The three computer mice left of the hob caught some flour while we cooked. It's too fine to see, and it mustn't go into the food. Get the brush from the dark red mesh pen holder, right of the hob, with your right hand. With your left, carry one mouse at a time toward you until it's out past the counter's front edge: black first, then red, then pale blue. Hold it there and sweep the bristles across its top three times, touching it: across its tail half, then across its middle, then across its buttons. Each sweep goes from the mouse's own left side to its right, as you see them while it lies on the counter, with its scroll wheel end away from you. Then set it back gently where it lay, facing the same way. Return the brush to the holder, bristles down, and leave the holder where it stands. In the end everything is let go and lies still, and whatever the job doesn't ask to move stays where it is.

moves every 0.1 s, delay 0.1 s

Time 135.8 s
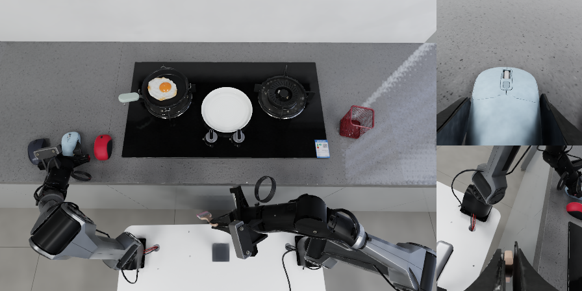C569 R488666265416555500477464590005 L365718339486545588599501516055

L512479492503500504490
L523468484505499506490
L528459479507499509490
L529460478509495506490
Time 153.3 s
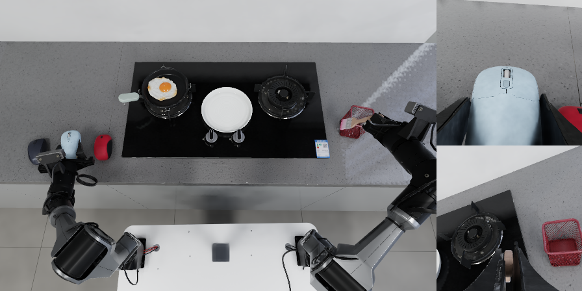C569 R595653327500555584591534478005 L371707335481538591598508517055

R540504508498508506495 L496504512500506499490
R540504507498508505495 L497503512500506499490
R536507511498505505495 L500503510500506499490
R534509514498502505495 L503503507501505499490
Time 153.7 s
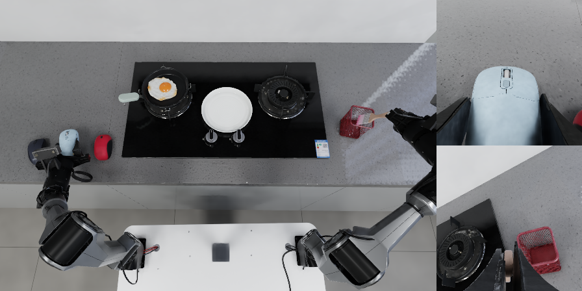C569 R610655331505557582586539468005 L367712338483542589599504516055

R525508512499500504495 L506500505501505500490
R520510515499498503495 L508499504501505500490
R517512518499496502495 L508499504502505500490
R518514522499494502495 L508501503501505499490
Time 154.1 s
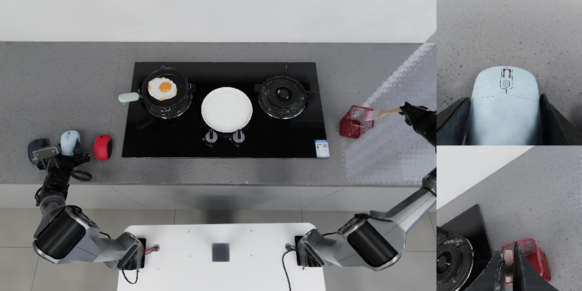C569 R619661337502560580583543465005 L366715339485544588599502516055

R511508516500495501495 L508497503502505500490
R500499507501496499495 L509492504503505501490
R492491499502496498495 L509489503503505502490
R490487496503496497495 L511482493504503504526
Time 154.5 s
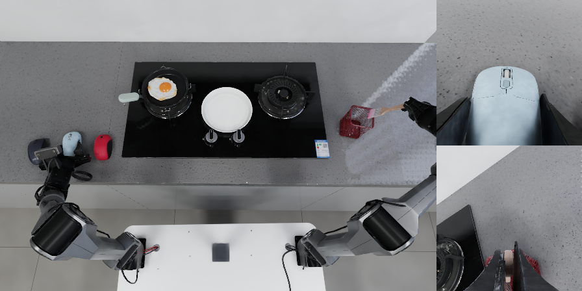C569 R626667343499562579582546466005 L366718339486546588599500516055

R490487496503497497495 L513476485505501505526
R489488496502497498495 L515474481505500506520
R489488496502497498495 L515478485505501505500
R490489496502497498495 L514483487504501504500
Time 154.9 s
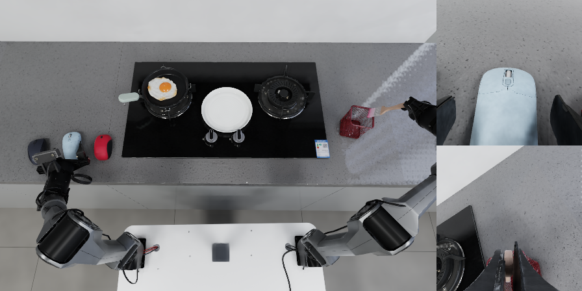C569 R625666343498561579583545467005 L366714335482543588598502519079

R492491497501498498495 L513486487503501503500
R495495498 L513488488503501503500
R498498499 L513490489503502503500
L513491490502502503500
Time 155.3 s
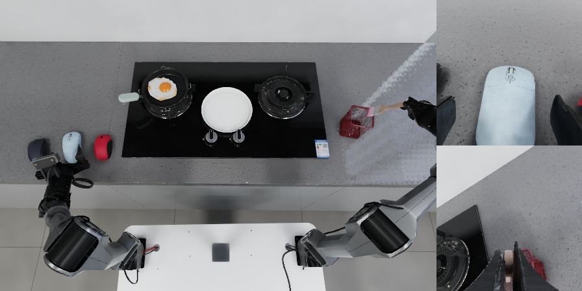C569 R623664342497560580584544469005 L367712330478542588597503523079

L512490491503502503500
L513490492503502503500
L513491492502502503500
L512492496502503502500
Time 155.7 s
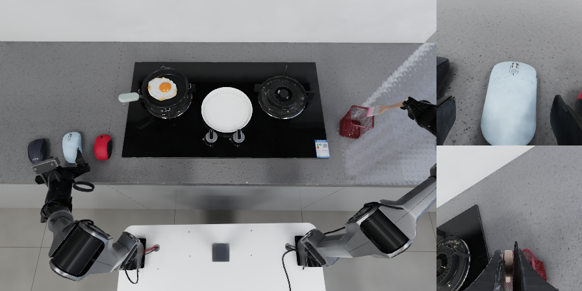C569 R623664342497560580584544470005 L367711327475541588597504526079

L511493498502504502500
L511495499502504502500
L512495500502504502500
L512495501502505502500
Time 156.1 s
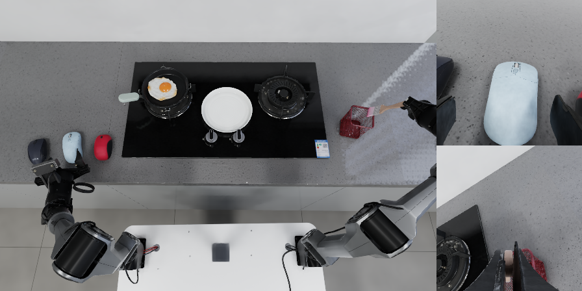C569 R623663342498560580584544469005 L367710326474541588596504527079

L512494501502505502500
L510495501501504502500
L507498500
L504500500
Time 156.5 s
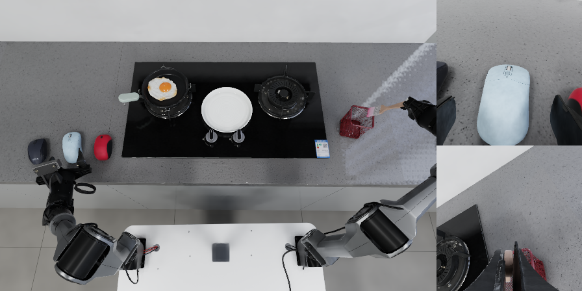C569 R623664342498560580584544469005 L369709326476539589597505524079

hold
hold
hold
hold
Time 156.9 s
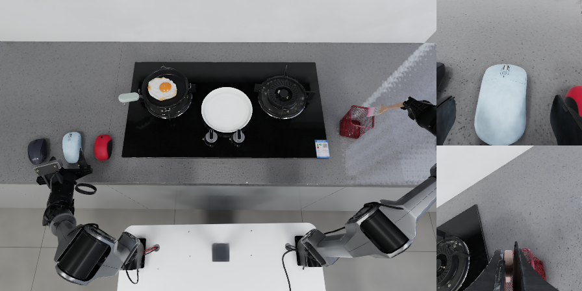C569 R623664342498560580584544469005 L370709326477539589597506523079

R500512503499498502495
R499523506497496503495
R498533508495494504495
R497538509495493506495
R496538508496493506495
R494537508496493505495
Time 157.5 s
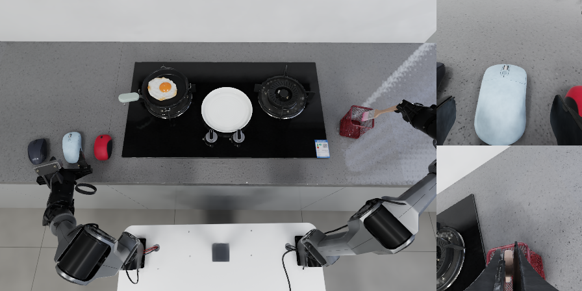C569 R623672344492564577584546471005 L370709326477539589597506523079

R493535507497494505495
R493534507498495504495
R491530506499496504495
R489528506499497503495
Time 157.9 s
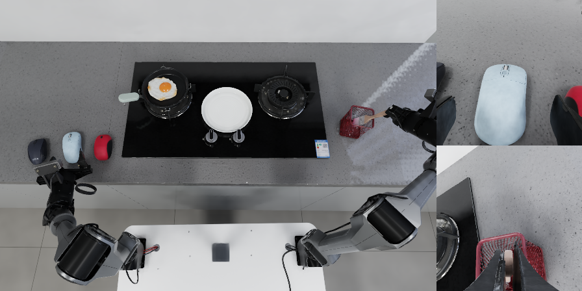C569 R621683345485566573584548474005 L370709326477539589597506523079

R489524504500497503495
R489521503500498502495
R490517502
R492514501
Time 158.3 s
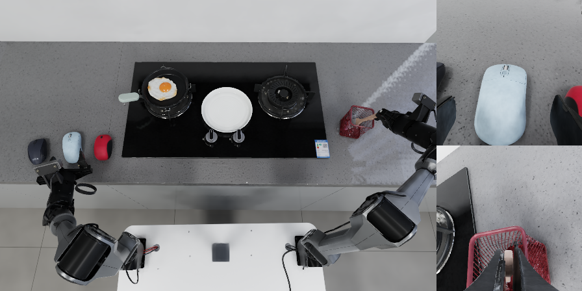C569 R619690347483567572584549475005 L370709326477539589597506523079

R493507500501498502531
R494503500501498502531
R494501499501498502521
R494502499
